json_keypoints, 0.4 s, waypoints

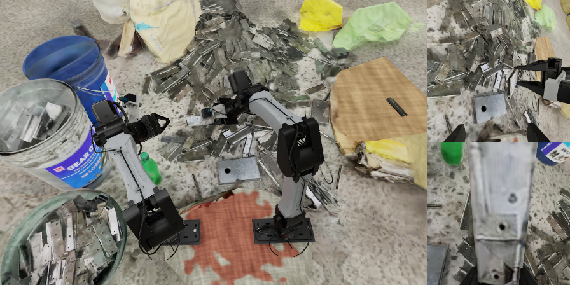R 383 41 299, 18 64 -75, 88 24 42, 38. L 288 215 397, 66 -52 -54, -7 -76 64, 56. Camera -193 44 1030, 54 0 -84, -2 -100 -1
{"right": {"points": [361.3, -35.4, 388.9, 357.7, 34.3, 287.1, 408.6, 48.0, 311.1]}, "left": {"points": [209.3, 277.5, 462.5, 285.3, 185.9, 421.5, 290.9, 244.0, 372.7]}}

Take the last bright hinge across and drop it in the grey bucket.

{"right": {"points": [368.6, -22.2, 402.3, 379.1, 62.7, 317.6, 394.7, 69.1, 328.3]}, "left": {"points": [212.7, 266.2, 455.0, 283.0, 166.3, 423.6, 295.7, 221.5, 371.3]}}
